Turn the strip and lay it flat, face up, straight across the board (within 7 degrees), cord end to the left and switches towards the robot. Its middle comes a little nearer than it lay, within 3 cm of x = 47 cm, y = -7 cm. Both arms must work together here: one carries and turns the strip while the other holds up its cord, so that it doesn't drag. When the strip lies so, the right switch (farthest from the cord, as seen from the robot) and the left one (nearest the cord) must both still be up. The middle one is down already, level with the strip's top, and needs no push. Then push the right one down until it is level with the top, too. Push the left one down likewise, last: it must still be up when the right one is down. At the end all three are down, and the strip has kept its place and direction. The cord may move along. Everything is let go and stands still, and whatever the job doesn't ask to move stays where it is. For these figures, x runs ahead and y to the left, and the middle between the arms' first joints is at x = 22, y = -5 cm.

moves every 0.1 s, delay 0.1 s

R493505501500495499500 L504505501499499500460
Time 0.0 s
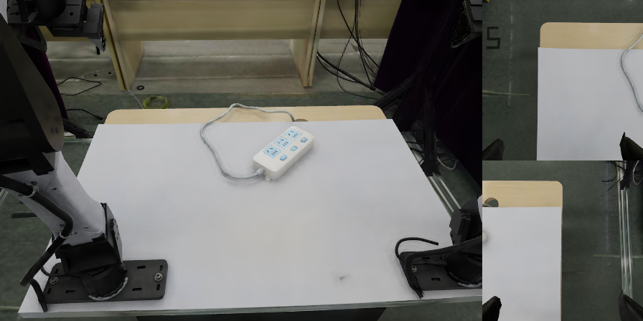C544 R603568396497588547600500505092 L425568387497588547600500507092

R487510502500489498500 L509510502498499499460
R476515503500480497500 L515517503498498499475
R468516503502473496500 L518520505498496499493
R458520503503465495500 L523524504498494499500
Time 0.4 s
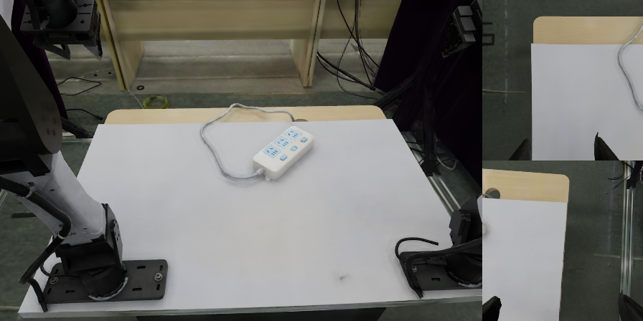C544 R600573397494590544599499515092 L429573388499590543600499505048

R452522502503460495500 L525525504498492499500
R446526502503454495500 L528529504498490499500
R444529503503451494500 L529531505497489498500
R440533503503447494500 L531535506496488498500
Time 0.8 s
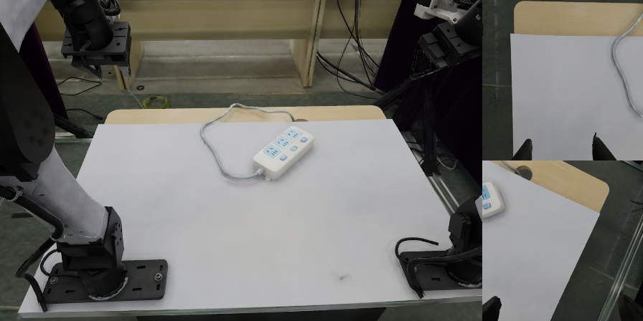C544 R585583398483590539586494551092 L439585390499593538600498507046

R438537504502445494500 L532537508496488498500
R436542504500443493500 L534543509494487498500
R435542503500442493500 L534545509493487498500
R435542503501442494500 L534544509494487498500
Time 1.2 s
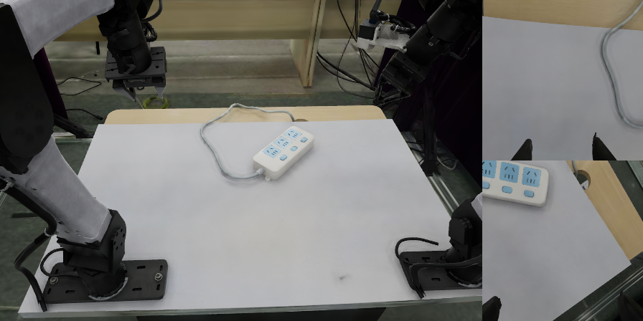C544 R566596399472592525546490588092 L452598393499595532599496514046

R437541503501442495500 L534543509494487498500
R439537504502444496500 L534541508494488498500
R439530508504445498500 L533541508495489498500
R441524510505448500500 L531538507495490498500
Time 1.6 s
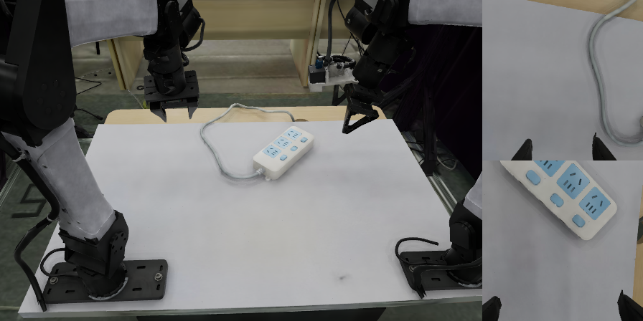C544 R546615399472596500484495599092 L466615396499597523597495523046

R444522510505450500500 L529536506495490498500
R450521507503456500500 L526532506496491498500
R456519505502460500500 L525528506497492498500
R464514505502467501500 L522521505498493498500
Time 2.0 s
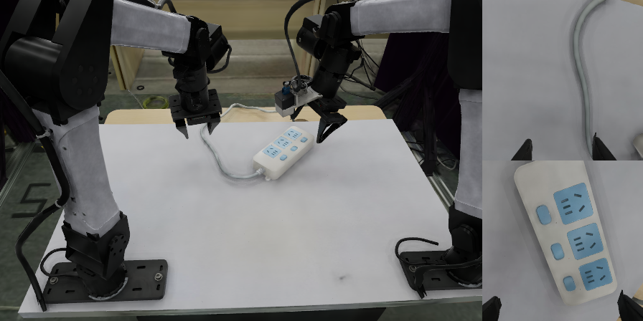C544 R533624401476597490446496584092 L473625397498598518596496529046

R470510505503472501500 L519516505498494498500
R480504504503481502500 L514507506500496497500
R487499503503488502500 L511500507501497497500
R492497502502493502500 L509495508503498497500
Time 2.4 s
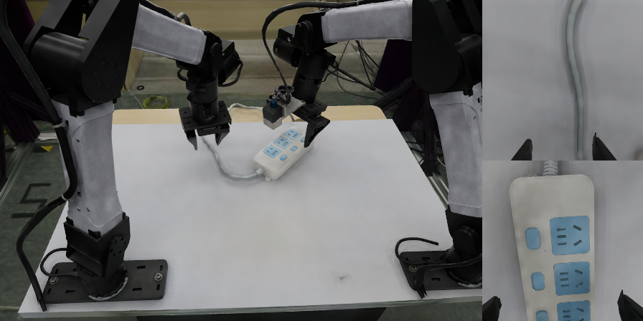C544 R526628402480597485428496569092 L477632396497599513594498533046

R493496503502495501500 L508494508503499497500
R493497502501496501500 L508495508503499498500
R493497502501496501500 L508495507502500498500
R494498501501496501500 L508495507502500498500
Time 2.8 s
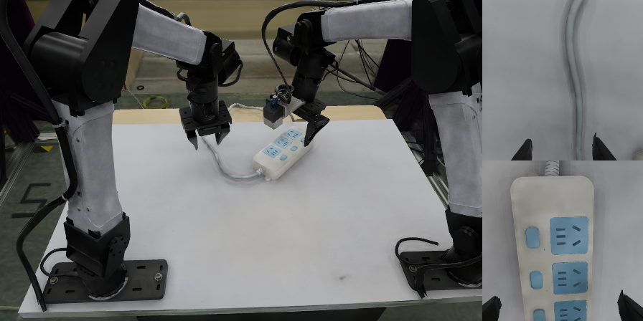C544 R525628402480597485427495568092 L477632397498599514594498534046

R494498502501496501500 L508494508502500498500
R494498501501497501500 L508494508502500498500
R494498502501497501500 L508494508503500498500
R494499502501497501500 L508494508503500498500
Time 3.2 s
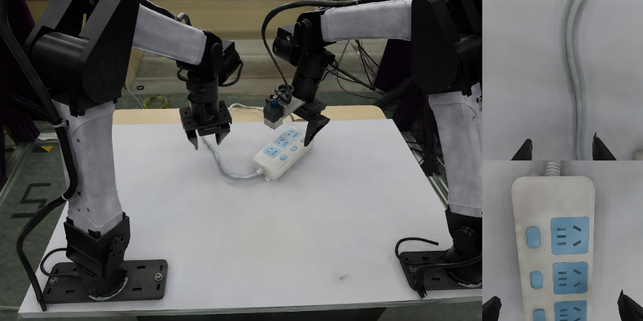C544 R525628402480597485426495567092 L477632397498599513594498534046

R494498501501497501500 L508494507502500498500
R494498501501497501500 L508494507502500498500
R494498502501497501500 L508494508503500498500
R494499502501497501500 L508494507503500498500
R494498502501497501500 L508494507502500498500
R494498502501497501500 L507494508502500498500
R494498502501497501500 L507494508503500498500
R494498502501497501500 L507494508503500498500
R494498502501497501500 L507494508502500498500
R494499501501497501500 L507494508502500498500
R496500499 L507494508503500498500
R498500499 L508494508503500498500
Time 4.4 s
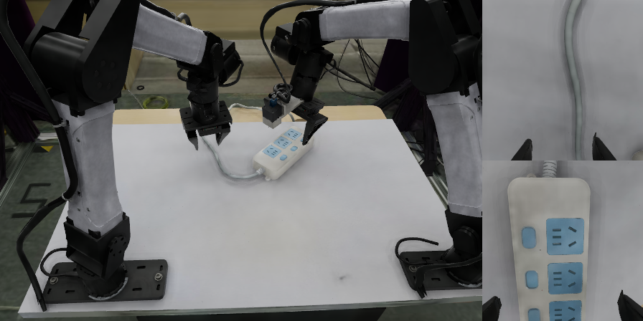C544 R524627402480597485425494566092 L477632397498599513594498534046

L507494508502500498500
L507494508502500498500
R499502499 L509496509503499497500
R499504498498500500500 L511498510503498496500
R499505497 L511499511502498496500
R499507497497500500500 L511501510501498496500
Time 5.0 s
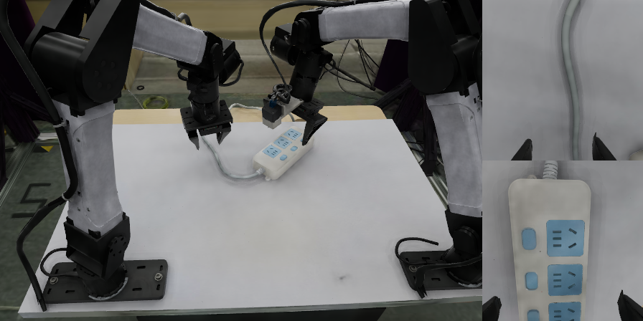C544 R524628402480597485424495565092 L478632397498599514594497535046

R499507496497500500500 L512502511502497496500
R499506496497500500500 L513499512503497495500
R498506495496500500500 L512499511503497495500
R498507495496500500500 L513500511502497495500
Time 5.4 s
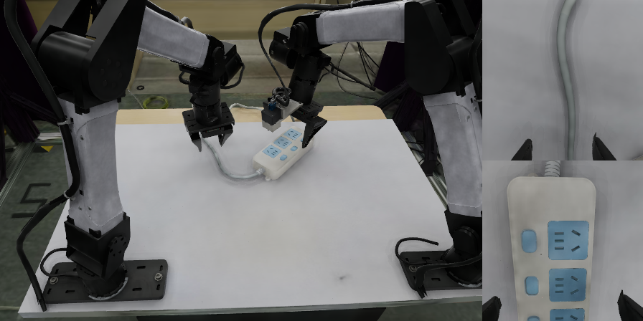C544 R524630402481597483424497565092 L479634398500599514593494537046

R498506495496500501500 L512501510502498496500
R497505496497500501500 L510502509501498497500
R497506497497500501500 L509502508501499497500
R497506497497500501500 L508501508
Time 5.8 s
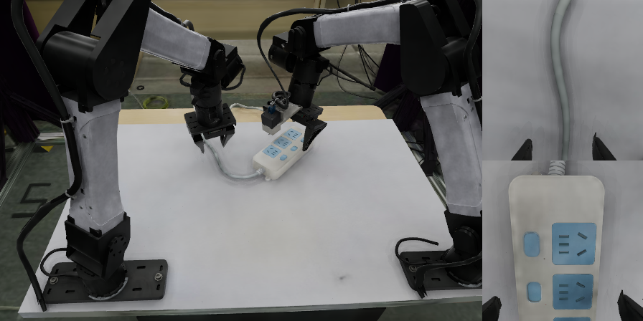C544 R525632401483597481424499565092 L480636399501599514592494538046

R497507497497500501500 L508502508501499498500
R496507498 L507503508
R496506498 L507503508
R496507498498500502500 L507503508501500499500
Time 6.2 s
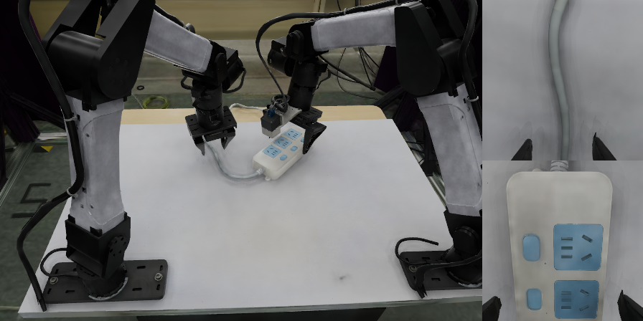C544 R525634401484596479424502565092 L480638399501599513592494539046

R496508497497500501500 L507504507
R496509497497500501500 L507504507
R496509498497500501500 L507503507501500499500
R495508499 L507504506
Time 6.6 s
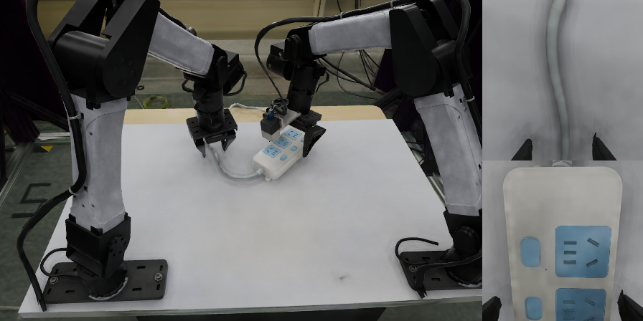C544 R525637400485596477424504565092 L480640399501599512592495539046

R495506500 L506504506500500499500
R495503500 L506504506
R495501499 L506505505499500500500
R500500500500500500500 L500500500500500500500
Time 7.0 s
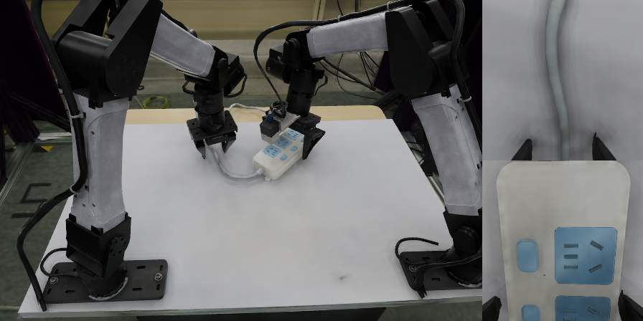C544 R525638400486596476424505565092 L480641399500599511592496539046

hold
hold
hold
R499500501500500500460 L500500500500500500460
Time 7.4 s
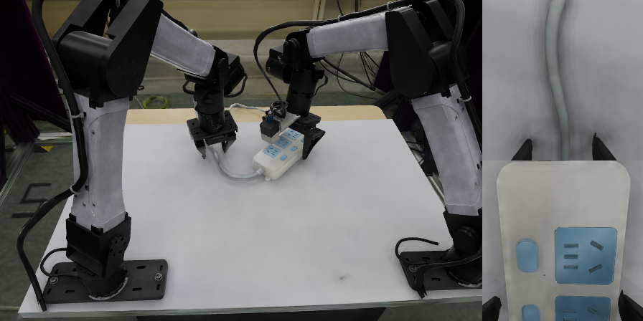C544 R525638400486596476424505565092 L480641399500599511592496539046

R499500501500500500460 L500500500500500500460
R499500501500500500475 L501500500500500500477
R499500500500500501475 L501500501500500500493
R499500500500500501475 L501500501500500500494
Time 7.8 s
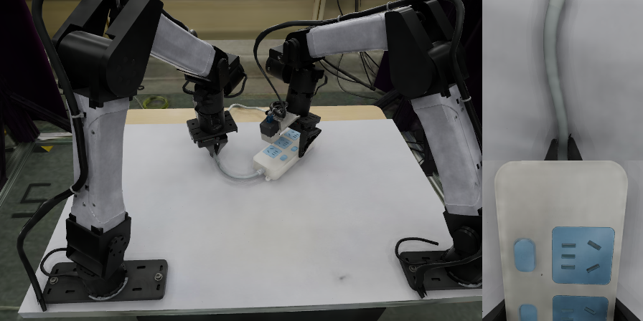C544 R525638400486596477424505565072 L480641399500599510592496539007

L501500501500500500494
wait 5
R500498500 L501494501
R500496499 L501488501
R500488500 L501478502
R499480500 L503468504
R498471502 L504461506504500498494
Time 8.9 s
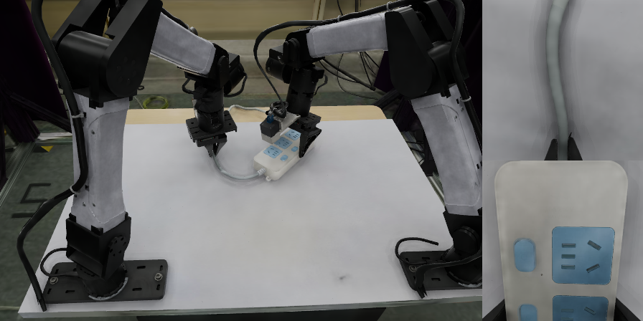C544 R526638400487596476424506565072 L480640397498600507592499539007

R497466504 L505455509506500497494
R497467502503504502490 L505455512507502497494
R497470499503507502490 L505459514507503497494
R498475494503512502490 L504469516506506497494
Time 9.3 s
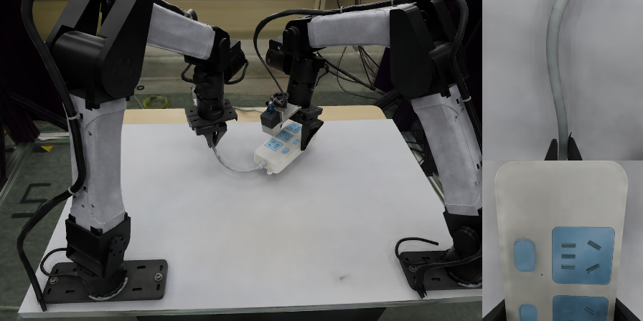C544 R526632400488596474424507565072 L480632398498600506592499539007

R498476490503516502490 L504476518506509497494
R499478485503521501490 L504481519505512497494
R499482482502524501490 L503484521504513498494
R500484480501527501490 L501488522503514498494
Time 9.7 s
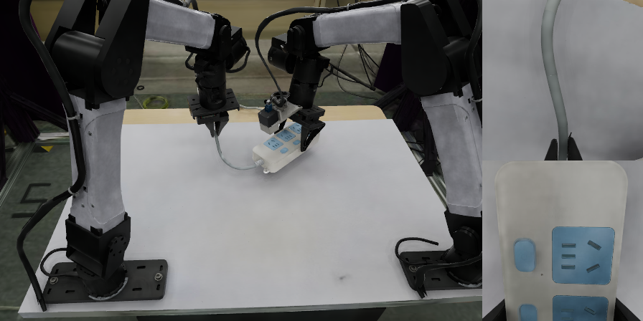C544 R526630396484596479436506576072 L482627402500600510595497530007

R501485478500528500490 L501492523502515498494
R501486477499529500490 L501492524502516498494
R500487477499530500490 L501491525503516498494
R502490478499529500490 L501490525503516498494
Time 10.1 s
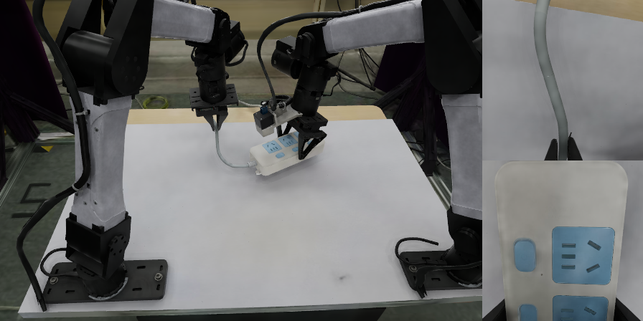C544 R525630391481597484454506589072 L482627407502600508598496518007

R502492478499529500490 L501490524503516499494
R503499479500526499490 L500490523504514499494
R504506481500524499490 L499490523504513499494
R506512484499520498490 L498495520503511499494
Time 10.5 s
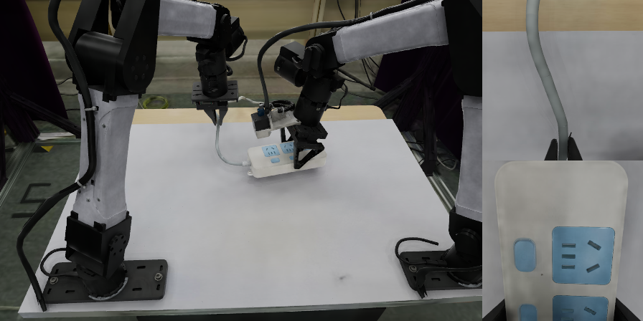C544 R525631386476597489478505597072 L483627411504600507600496504007

R507515486499517497490 L498501520502509499494
R507515489499511497490 L497510516500506500494
R507514491500507497490 L497516515499504501494
R507510494500504497490 L497517514500502501494
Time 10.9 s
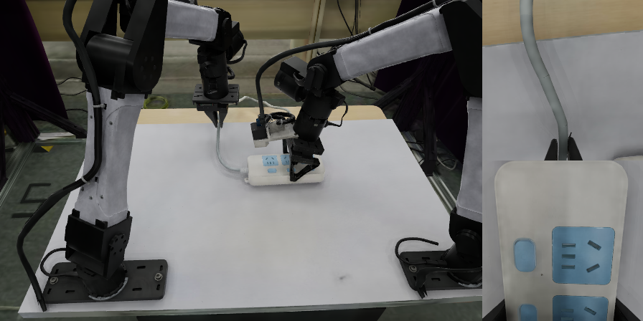C544 R524637383475597492492506599072 L483632413504600503600496496007

R507509496500503497490 L497517513500501501494
R508508496500503497490 L497510511
R508509495500503497490 L497505511501501500494
R508508496500503497490 L497499511
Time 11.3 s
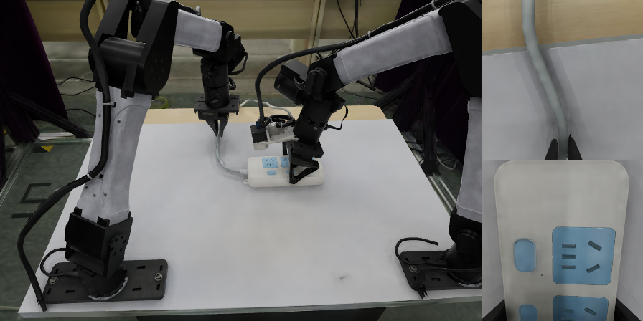C544 R524638383475596493492505600072 L483639414502600499600498496007

R508508496499503497490 L498497511
R508507495499503497521 L497492510503501499540
R508507495499503497521 L497489510503501499540
R508497496501503499516 L497476509503500499525
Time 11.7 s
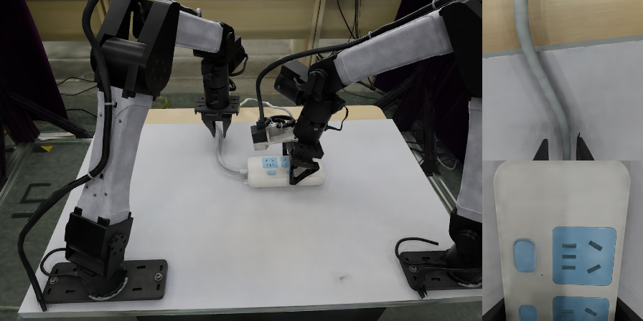C544 R525639382475597493493505600083 L483639414502600499600498495033

R506484499503503501500 L496463508503500499500
R505472500505503503500 L491455502506499499500
R504462500507503505500 L486449497510499499500
R505465500507503503500 L480446489512498499500
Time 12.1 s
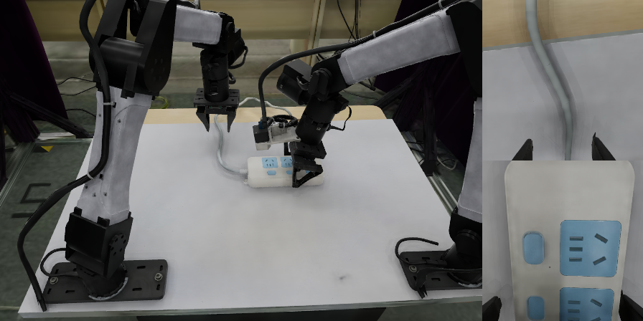C544 R525636382473596495493504600091 L482633413502600499600498495045

R507474499505503500500 L474448481512497500500
R508483499504503498500 L474459482510497501500
R509487500504503495500 L473466480509496502500
R510487501504504492500 L472468478509496502500
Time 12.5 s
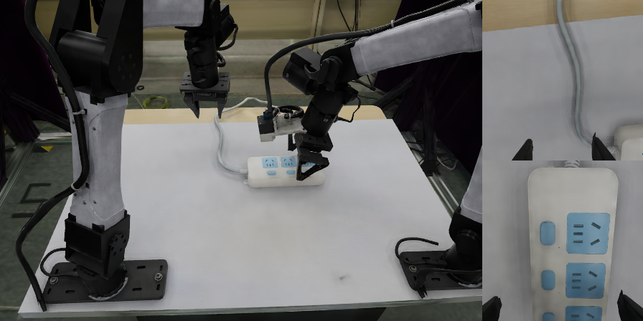C544 R527630380473596497493501600091 L477619407503600508600497496045

R510486502505504491500 L471467477510495501500
R508484506506504491500 L470464478512495501500
R510486506506504490500 L470464478512495501500
R511488506506504490500 L472467479511495501500
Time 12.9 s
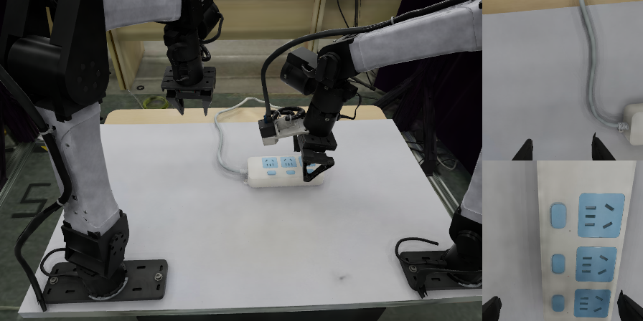C544 R530629379484599497493502600091 L470610399502599516600498498045

R510490506506504490460 L473469480510495501500
R508492506505504491460 L475472480508495502500
R506493506505504493460 L478476482506496502500
R506495506504504494460 L481480485505496502500
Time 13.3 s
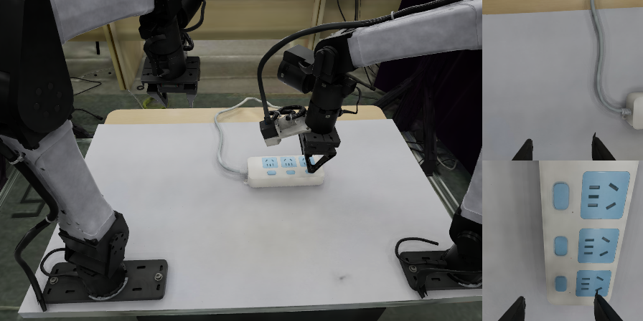C544 R533627378493600499494500600047 L464601393502597525600498501045

R505496505504503495460 L484487490504497502500
R503496505503503496478 L486488492504497502500
R501496505503503497500 L487488492503497502500
R501496505503503498500 L487488492503497501500
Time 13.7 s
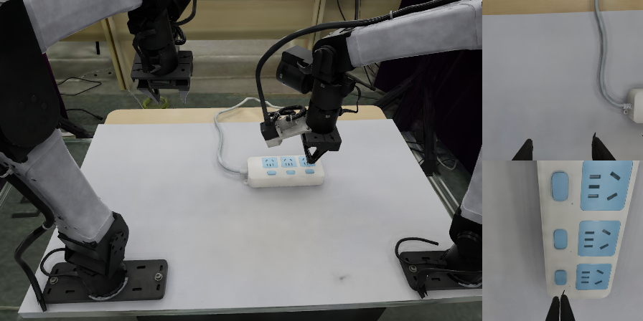C544 R534627378496600500494499600000 L462597390501596528600499502045

R501497505503502498500 L488487494504497501500
R501497505503502498500 L488486495504497501500
R501496504503502498500 L489486494504498501500
R501496504502503498500 L489484495505497501500
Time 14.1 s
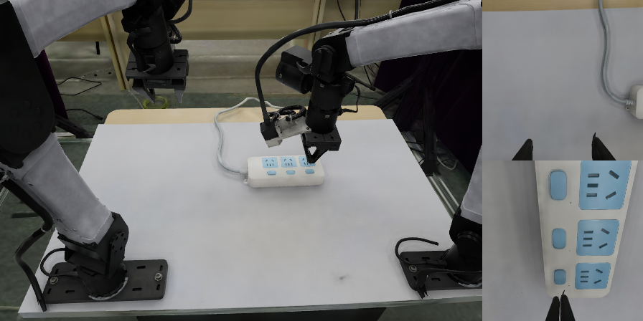C544 R534627378497600501494499600000 L460595388500596528600499503045

R501497504502503499500 L490485497505498500500
R501497505502503499500 L491487498505498500500
R501497505502502499500 L493489500504498500500
R501497504502502498500 L494490500504498501500
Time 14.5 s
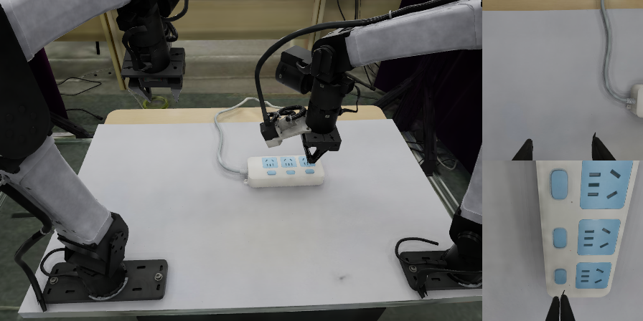C544 R534627378497600501494499600000 L459594387500596529600499504045

R501497504502503499500 L494490500503498501500
R501497505503503499500 L494490500503498501500
R501496505503503499500 L495490500504499500500
R502496504502503498500 L495489501504499500500
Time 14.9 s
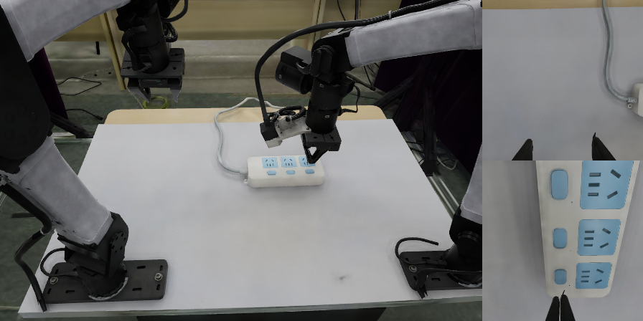C544 R534627378497600501494499600000 L459594387499596528600500504045

R501496504502502498500 L495490501504499500500
R500496505503502499500 L495490501504498500500
R501497505503502499500 L495489501504498500500
R501497504502503499500 L495490501504498500500
R502497504502503498500 L495489501504499500500
R502497504502503498500 L495490501504499500500
R501497504503502499500 L495490501504499500500
R501497505503502499500 L495490501504498500500
R502497504502502498500 L495490501504498500500
R502497504502503498500 L495489501504498500500
R501497504502503499500 L495490501504499500500
R501497504503503499500 L495490501504499500500
R501497504503502499500 L495490501504499500500
R502497504502502498500 L495490501504498500500
R502497504502502498500 L495490501504498500500
R501497504502503499500 L495490501504498500500
R501497505503503499500 L495490501504499500500
R501497504502503499500 L496491501504499500500
R502497504502502498500 L496491501504499500500
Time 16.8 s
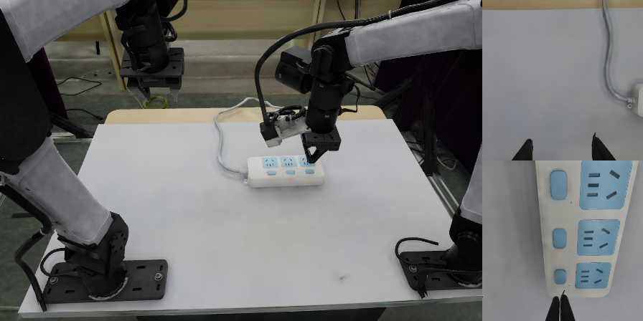C544 R534627378497600501494499600000 L459594387499596529600500504046

R502497504502502498500 L496492501503499500500
R501497504503502499500 L496492501503499500500
R500499505503503499500 L496492502503499500500
R500502506502503498500 L496492502503499500500
R501503506502503498500 L496492501503499500500
R500505506502502497500 L496492501503499500500
R499505507502502498500 L496492501503499500500
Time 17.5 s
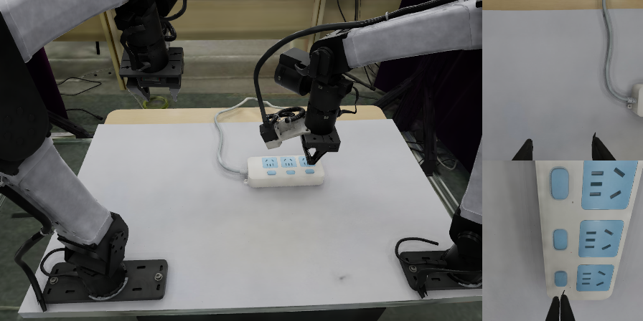C544 R535628378498600500494500600000 L459593387499596529600500504046

R499505507502502498500 L496492501503499500500
R499505506502503498500 L496492501503499500500
R500505506502503498500 L497492501503499500500
R500504506502502498500 L498494501
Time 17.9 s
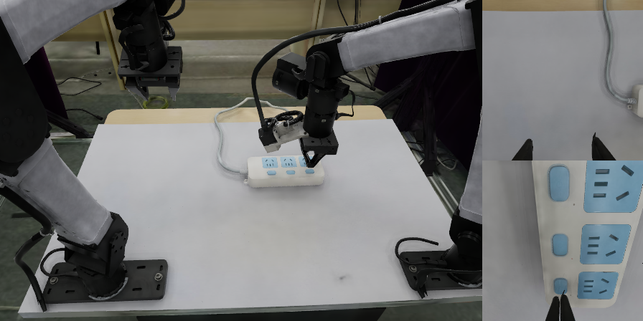C544 R534630378500600498494502600000 L458592387499595530600499505046

R500505506502502497500 L499496501
R501506505501502497500 L499498501
R500504506502502498500 L500498501
R500503506502502498500 L500498501
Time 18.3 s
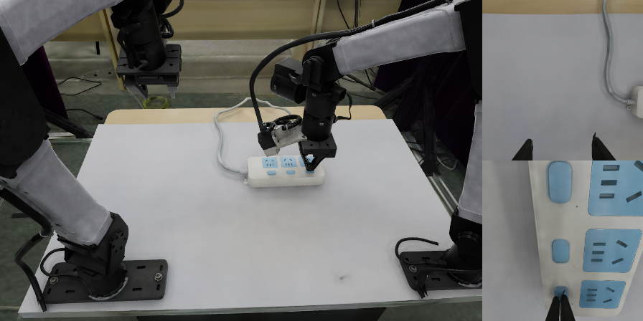C544 R535632378502600496495504600000 L458592387499595531600499505046

R500504505502502498500 L500498501
R501506505501502497500 L500498501
R502508504501502496500 L500498501
R502509504501502496500
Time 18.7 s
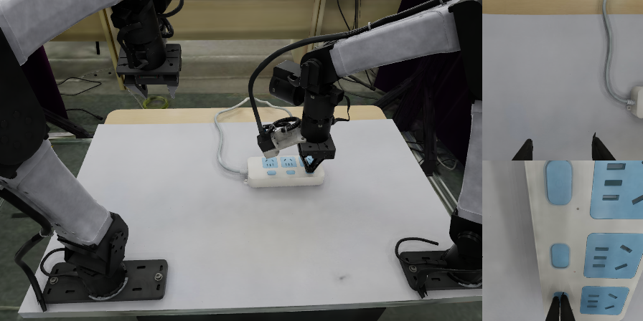C544 R535634378503600496495504600000 L458592387499595531600499505046

R500500500500500500500
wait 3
R501493501502500501500
R501486501503500503500
R489479501505500503500
R477473501506500504500
R465475503506501504500
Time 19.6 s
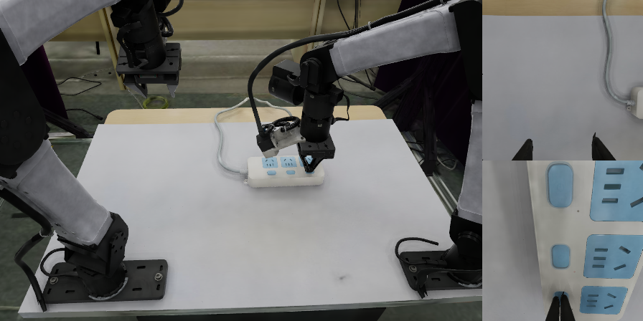C544 R533632378502600496493504600000 L458591387499595532600499505046

R464483505505503503500
R471494504503504500500
R480501502501504498500
R487500503501504498500
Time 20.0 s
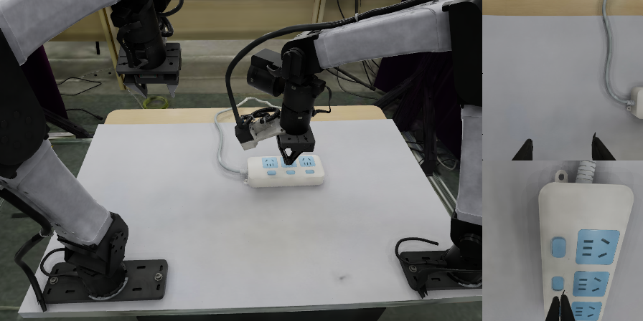C544 R522628378498600500491500600000 L458591387499595532600499505046

R489497504502504498500
R489497504502504498500
R489497504503503499500
R490498504502503499500
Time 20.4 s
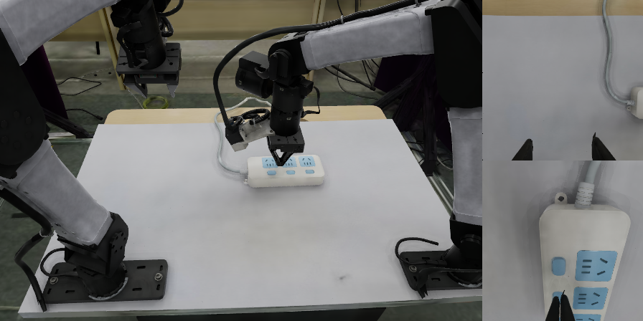C544 R517628378499600499492501600000 L458591387499595532600499505046

R492497504502503499500
R491498504502503499500
R491498503502503498500
R494498503502503498500
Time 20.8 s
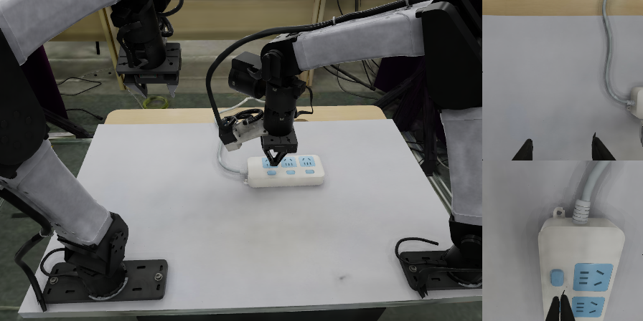C544 R514628378499600499492501600000 L458591387499595532600499505046

R497498504503503499500
R500497504503503499500
R500497504502502499500
R501497504502502499500
